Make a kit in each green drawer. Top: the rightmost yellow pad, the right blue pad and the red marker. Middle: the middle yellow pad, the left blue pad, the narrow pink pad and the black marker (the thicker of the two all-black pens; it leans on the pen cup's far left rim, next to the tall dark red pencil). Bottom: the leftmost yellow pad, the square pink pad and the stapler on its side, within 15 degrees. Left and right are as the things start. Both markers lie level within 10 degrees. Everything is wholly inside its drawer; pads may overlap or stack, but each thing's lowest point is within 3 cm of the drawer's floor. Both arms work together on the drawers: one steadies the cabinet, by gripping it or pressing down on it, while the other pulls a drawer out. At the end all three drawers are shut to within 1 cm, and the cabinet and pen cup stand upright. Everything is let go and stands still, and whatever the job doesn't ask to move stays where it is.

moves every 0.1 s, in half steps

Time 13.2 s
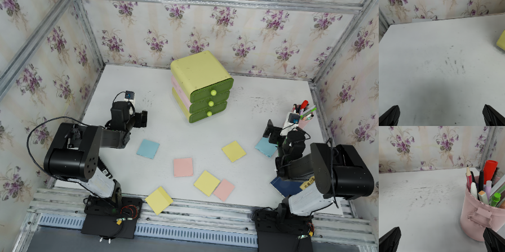C556 R599693381519522596598501480096 L443699402503548588599509492097

R472498489494494500493 L514494491482506502487
R445494477487488499493 L527486481463510503487
R394464477497474500483 L545426499465516502473
R364444482506466500486 L561376515473520499480
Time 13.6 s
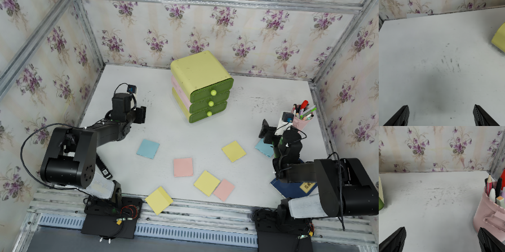C556 R587687379508521597600501492080 L447691403506557582599509487070

R347470497503460500478 L570362517475522498469
R345494508499458499485 L571370510470522499479
R348514525497458497478 L579386510466524500466
R348524530497458497485 L588398516463524501476
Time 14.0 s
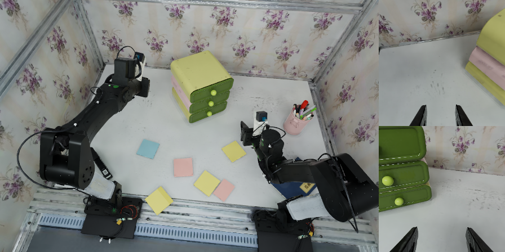C556 R560690379482525595598499518052 L459662412515559579597507476027

R348518530500458500489 L606426525462524502472
R345504528504458501500 L621440531465524502484
R363480520510464504500 L638472533467524502489
R383470514511470505500 L643494536472522500500
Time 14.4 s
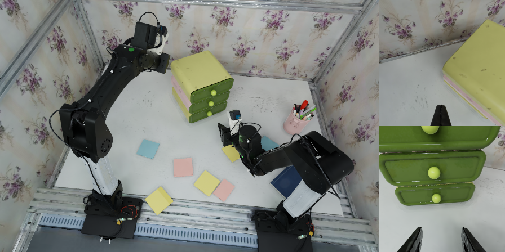C556 R537694382463529588592500539045 L480648422526566570593504463000

R431470508510482504500 L628516532477518500500
R463476506509490503500 L611522530483514500500
R486484506507496501500 L561520512487508499500
R490486507507498501500 L527508501492504500500
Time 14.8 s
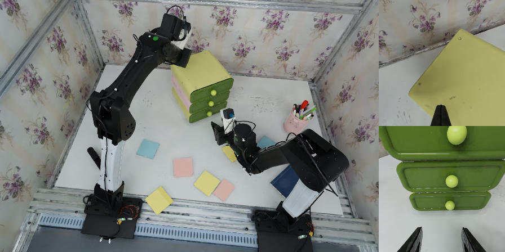C556 R532693383458527587590500543045 L497651428531571563589501455000

R490486507507498501500 L504504490493500499500
R490486507507498501500 L503496494
R492486506 L503498497
R493486504 L503496500
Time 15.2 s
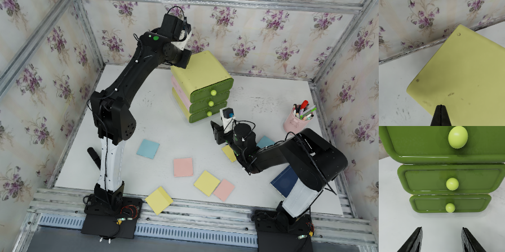C556 R531692383458525587590499544045 L497651427530572562590501455000

R496492501 L504496499
R497498500 L504498501
L501504501
L501504501
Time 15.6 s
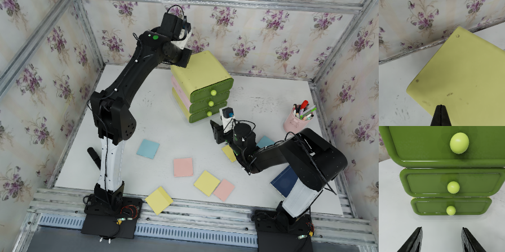C556 R531691384457524587590499544045 L497650427531572562590500455000

hold
hold
hold
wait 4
R496508527490498496500 L513514510503502500500
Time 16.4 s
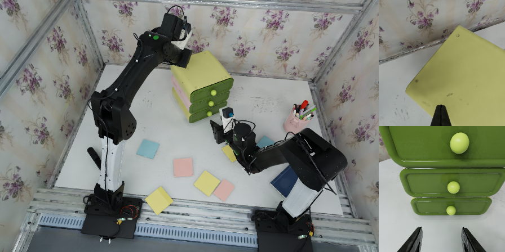C556 R531691384457524587590499544045 L497651427531572562590499455000

R494516552481496490500 L526530519507504498500
R493508579483496492500 L531548522506504497500
R500508586486500492500 L533564518
R497520567486500492500 L526550514504504499500
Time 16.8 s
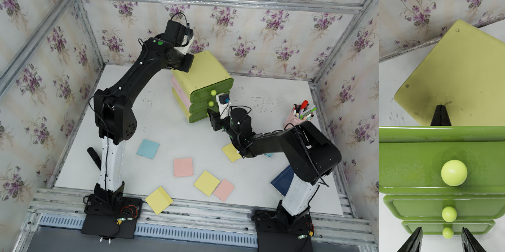C556 R528687396456526586589500545045 L499658429531573561589499455000

R491528547487498493500 L520538511506502497500
R489528537490498493500 L511530505504502499500
R489524537491500494500 L508534500
R495518526493500496500 L503534491
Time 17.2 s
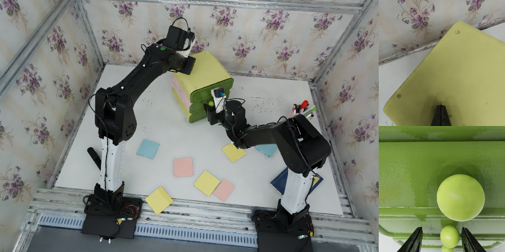C556 R524689404456529585589500546045 L501662431533569564589499454000

R503512514494502497500 L500534486493502504500
R507512504 L498534484492502506500
R509512503 L500534483490502507500
R509512503 L500534483490502507500
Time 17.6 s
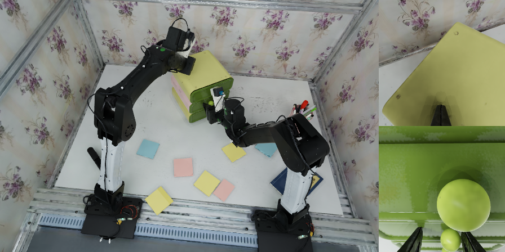C556 R524689405456529585589500546045 L501662432534568565589499454000

R509512503 L500534483490502507500
R509510503 L500534483490502507500
R506506503 L498534484489502506500
R503504500 L498532484489502506500
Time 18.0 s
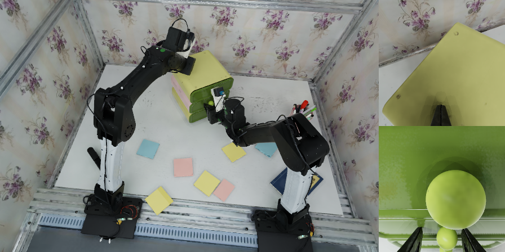C556 R525691405457531585589500546045 L501661432534568565589500454000

L498532484489502506500
L500530486489502506500
L500528486489502506500
L500530486489502506500
L498528487489502506500
L498528487490502504500
L498528487490502504500
L498528487490502504500
L498528487490502504500
L498528487490502504500
L498528487490502504500
L498528487490502504500
R501502501 L498528487490502504500
R504506501 L498528487490502504500
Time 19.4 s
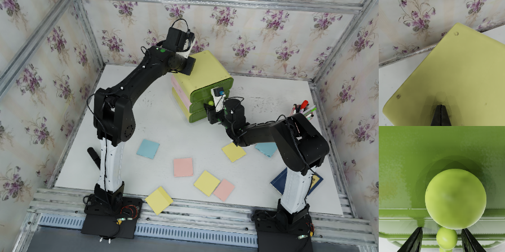C556 R525691405457532585589500545045 L501661432533568566589500455000

R504506501 L498528487490502504500
R504504501 L498528487490502504500
L498528487490502504500
L498528487490502504500
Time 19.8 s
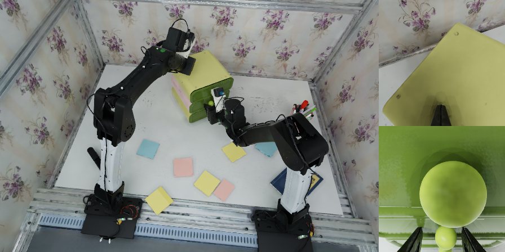C556 R525692405457532584589500546045 L501661432533568566589500455000

R503500500503500500460 L498528487490502504500
R503500500503500500460 L498528487490502504500
R500498500503500500477 L500528486490502504500
R500498500503500500478 L500528486490502504500
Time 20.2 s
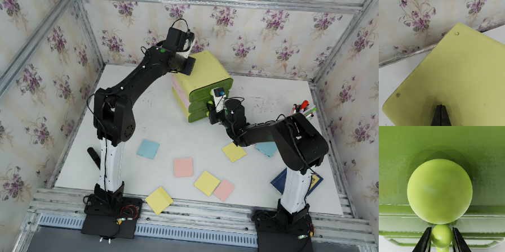C556 R526692405457532584589500545023 L501661432533568566589500455000

R500498500501500501478 L498528487490502504500
R500500500500500500478 L500528486490502504500
R515496470501500501490 L500528486490502504500
R529492442 L498528487490502504500
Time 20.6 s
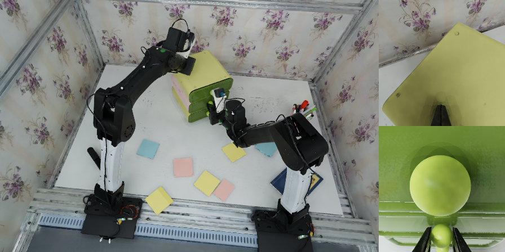C556 R527692404457530585589500546023 L501661432533568566589500455000

R544494412 L500528486490502504500
R549496400 L500528486490502504500
R551498399496500499490 L498528487490502504500
R552500400 L498528487490502504500
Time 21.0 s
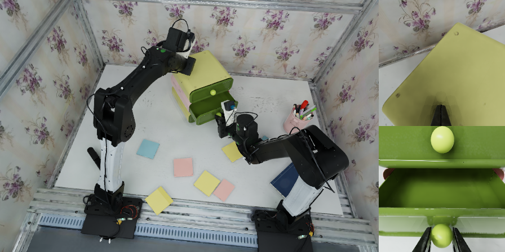C556 R535692388456530585589500546023 L501661431533568566589500455000

R552502403 L498528487489502503500
R550502406494502497490 L498528487489502503500
R540498422497502497490 L498528487490502504500
R534494436 L498528487490502504500
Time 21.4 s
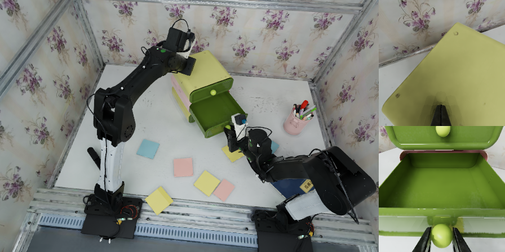C556 R542692374456531584588500547023 L502661431533568566589500455000

R521494464 L497528489490502504500
R511494483 L497528489489502503500
R503492497 L497528489490502504500
R503492500 L497528489490502504500
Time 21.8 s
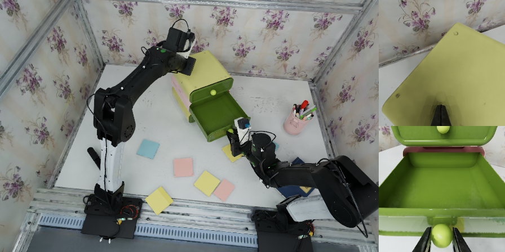C556 R544692370456531584588500547023 L502661431533568566589500455000

R503492500 L497528489490502504500
R503492500 L497528489490502504500
R503492500 L497528489490502504500
R501492501 L497528489490502504500
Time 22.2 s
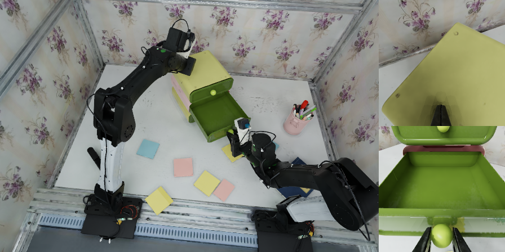C556 R544692369456532584589500546023 L502661431533568566589500455000

R501492504 L497528489489502503500
R501492504 L497528489490502504500
R502492507 L496528490490502504500
R502492507 L496528490490502504500
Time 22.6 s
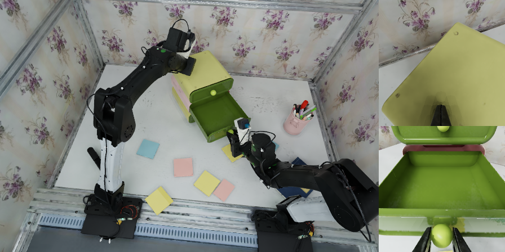C556 R544692369456533584589500546023 L502661431533568566589500455000

R500492506 L497528489490502504500
R500492506504502501526 L496528490490502504500
R501492504504502501526 L496528490490502504500
R501494504503502503523 L496528490490502504500
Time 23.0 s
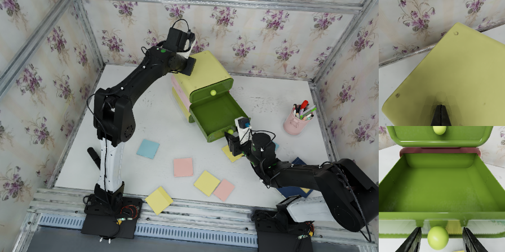C556 R545691370459532585590499544048 L502661431533568566589500455000

R496500499 L497528489490502504500
R494500497 L496528490490502504500
R494500497 L496528490490502504500
R494504497 L496528490490502504500
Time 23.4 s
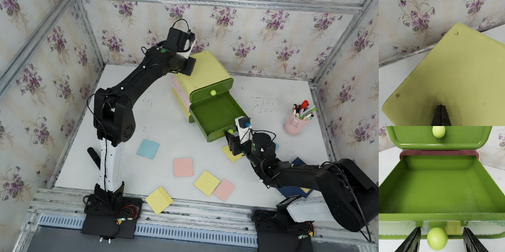C556 R545690370459531586590499544048 L502661431533568566589500455000

R515540450479494488500 L496528490490502504500
R537578402456494474500 L496528490490502504500
R523586358443482461522 L496528490490502504500
R502600334431470453522 L496528490490502504500
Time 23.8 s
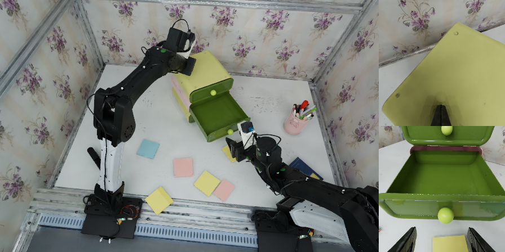C556 R545689359455538581587498550064 L502661431533568566589500455000

R492618325424464446530 L496528490490502504500
R500622325423466442518 L496528490490502504500
R509612330430468443518 L496528490490502504500
R516600334438468446509 L496528490490502504500
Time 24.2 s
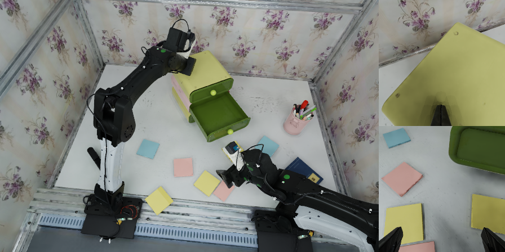C556 R537699334449567553571499571094 L502661431533568566589500455000

R521586358451474453505 L496528490490502504500
R524570384461478460500 L496528490490502504500
R529550430474490469500 L496528490490502504500
R531530466484500476500 L496528490490502504500
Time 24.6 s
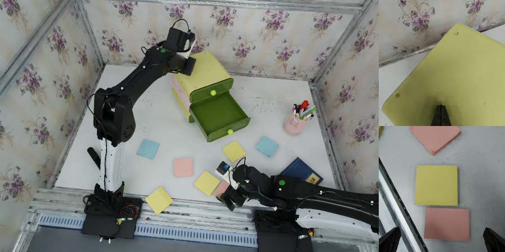C556 R537707318453582534560501580096 L502661431533568566589500455000

R528518485490504485500 L497528489490502504500
R524512490493504487500 L496528490490502504500
R523512491494502489500 L496528490490502504500
R521512493496502490500 L496528490490502504500
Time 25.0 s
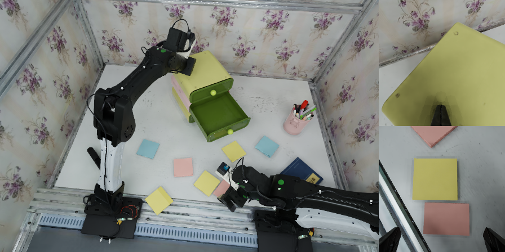C556 R538708318456584532561501580096 L502661431533568566589500455000

R518510493497502492500 L496528490490502504500
R513508496498502493500 L497528489490502504500
R508504497 L496528490490502504500
R504502499 L496528490490502504500
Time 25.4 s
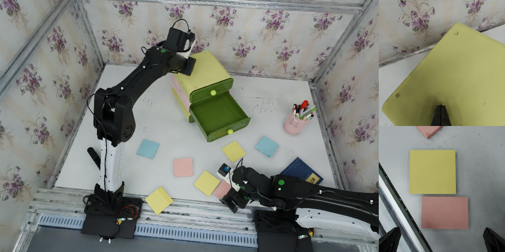C556 R540709317459586532561500579096 L502661431533568566589500455000

L496528490490502504500
L497528489490502504500
L496528490490502504500
L496528490490502504500
R485514513503502506500 L496528490490502504500
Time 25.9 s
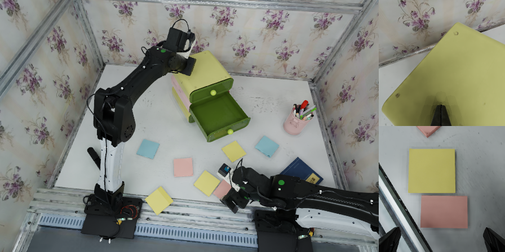C556 R540708317460586532561500579096 L502661431533568566589500455000

R473528524504504510500 L496528490490502504500
R479542522503504508500 L496528490490502504500
R493558510500502503500 L496528490490502504500
R503550503500500500500 L496528490490502504500
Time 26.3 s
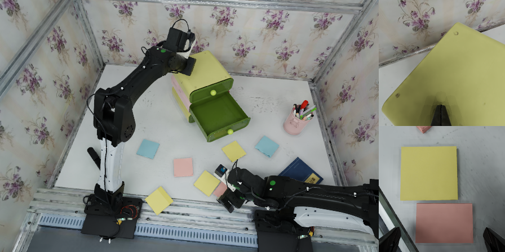C556 R538715318460586532562499578096 L502661431533568566589500455000

R501538501500500503500 L496528490490502504500
R500524503 L497528489490502504500
R503518500 L496528490490502504500
R504512501 L496528490490502504500
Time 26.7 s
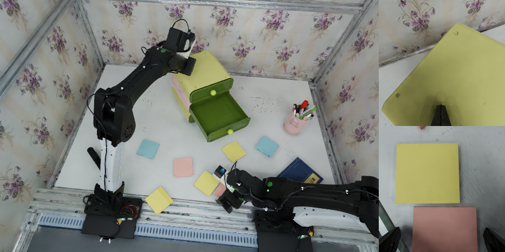C556 R538717319460586532562500578096 L502661431533568566589500455000

R507512498 L497528489490502504500
R508514497 L496528490490502504500
R510516496 L496528490490502504500
R508512494 L496528490490502504500
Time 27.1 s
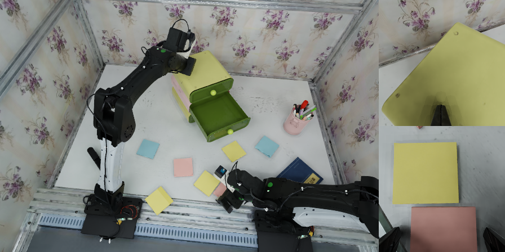C556 R538718319459585533563500578096 L502661431533568566589500455000

R504508496 L496528490490502504500
R503506497 L496528490490502504500
R504506496 L496528490490502504500
R504506496 L496528490490502504500
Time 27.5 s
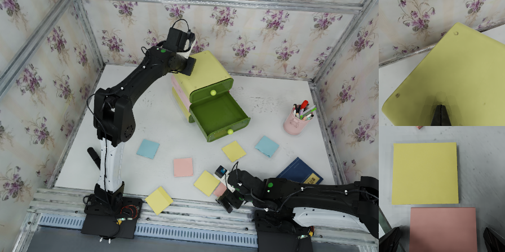C556 R538718319459585533563500578096 L502661431533568566589500455000

R504506496 L496528490490502504500
R506504497 L496528490490502504500
R506504497 L496528490490502504500
R504504496 L496528490490502504500
R504504496 L497528489490502504500
R506504497 L496528490490502504500
R506504497 L496528490490502504500
R504504496499500496460 L496528490490502504500
R506504497499500496460 L496528490490502504500
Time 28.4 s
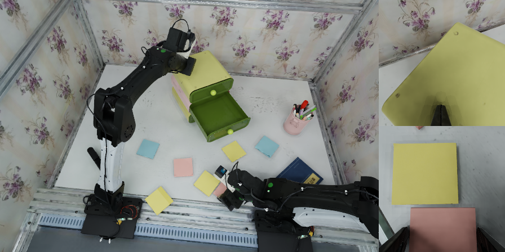C556 R538718319459585533563500578078 L502661431533568566589500455000

R506504497499500496460 L496528490490502504500
R507504498499500496460 L496528490490502504500
R506504497499500496460 L496528490490502504500
R506504497499500496460 L496528490490502504500
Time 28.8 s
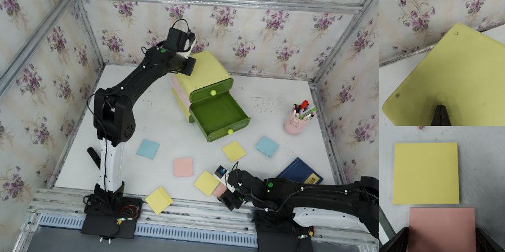C556 R538718319458585533562500578075 L502661431533568566589500455000

R510478496 L496528490490502504500
R513452493 L496528490490502504500
R514430491 L496528490490502504500
R503414494 L496528490490502504500
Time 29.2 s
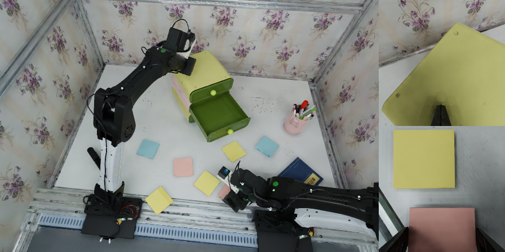C556 R542716317463588530562499578075 L502661431533568566589500455000

R489428503504502510490 L496528490490502504500
R486452506504502510490 L496528490490502504500
R485472507506502508490 L496528490490502504500
R478470512507500513490 L496528490490502504500
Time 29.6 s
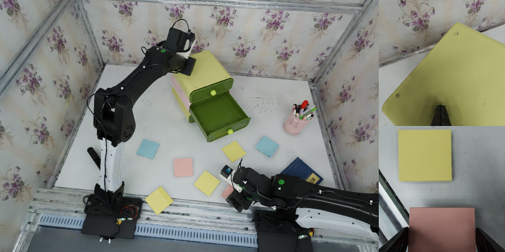C556 R545711315466590529562499578075 L502661431533568566589500455000

R471466516509500517490 L496528490490502504500
R466464517509500517490 L496528490490502504500
R466466517509500517490 L497528489490502504500
R471470516509500514490 L497528489490502504500
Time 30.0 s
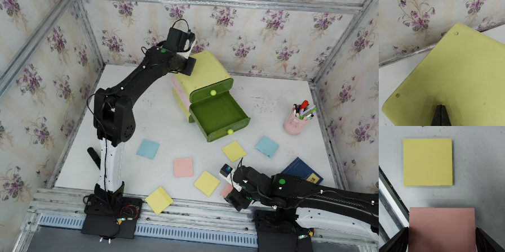C556 R543709316464588530562499578075 L502661431533568566589500455000

R480482512506500511490 L496528490490502504500
R490490507503500506490 L496528490490502504500
R497496503 L496528490490502504500
L496528490490502504500
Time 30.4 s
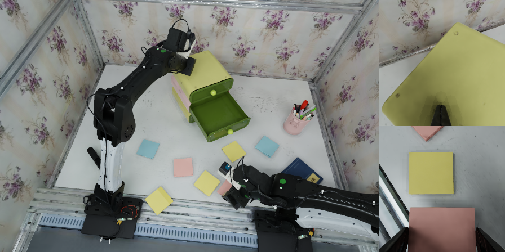C556 R540707317459586532562500578075 L502661431533568566589500455000

L496528490490502504500
L496528490490502504500
R506478517500502497490 L497528489490502504500
R510454532501504496490 L496528490490502504500
R508416564504512499490 L496528490490502504500
R507400576503514500490 L496528490490502504500
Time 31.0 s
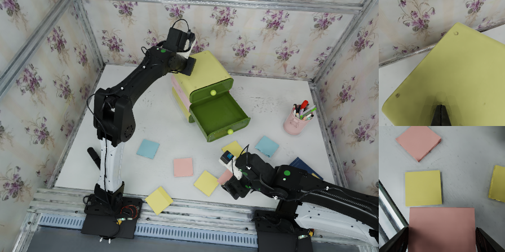C556 R540699324459583536566500575075 L502661431533568566589500455000

R505394586503516500490 L496528490490502504500
R503398589504516501490 L497528489490502504500
R500408598504516501490 L496528490490502504500
R497412606506518503490 L496528490490502504500
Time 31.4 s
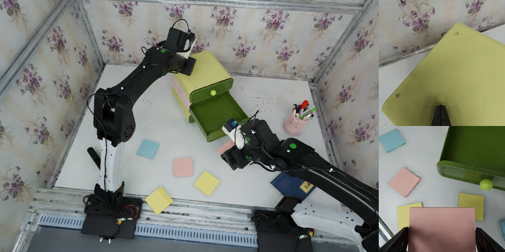C556 R539676344461578549577499563075 L502661431533568566589500455000

R493430625506520506490 L496528490490502504500
R488444636507522507490 L496528490490502504500
R485478644509520508490 L496528490490502504500
R478498652511520508490 L496528490490502504500
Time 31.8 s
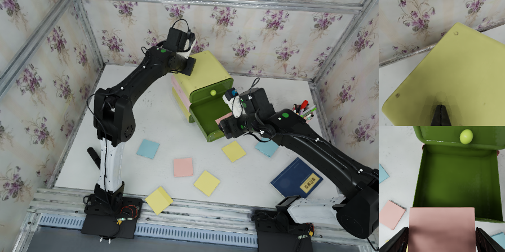C556 R538668367466575557585499552076 L502661431533568566589500455000

R475530640510516507490 L496528490490502504500
R471546631509512506490 L496528490490502504500
R470558602506508506490 L496528490490502504500
R471562584506504506490 L496528490490502504500
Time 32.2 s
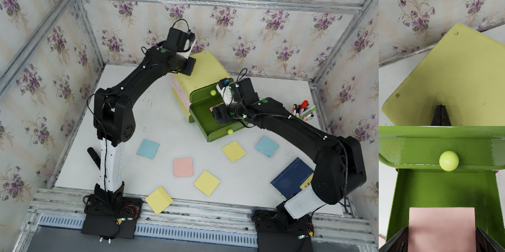C556 R535676384469575559588499547076 L502661431533568566589500455000

R473562565504502504490 L496528490490502504500
R474562556 L496528490490502504500
R478556543 L496528490490502504500
R485548533503500503490 L496528490490502504500
